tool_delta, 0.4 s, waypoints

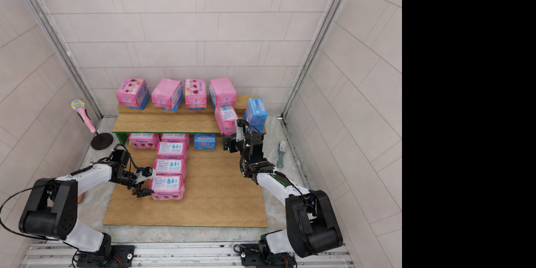R 143 655 544, -24 29 93, -97 -1 -25, 92. L -197 772 351, 86 52 0, 1 0 100, 66. Camera 860, -1 77 64, 100 1 0

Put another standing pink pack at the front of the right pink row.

R499500500499500500501 L497498499501498499459
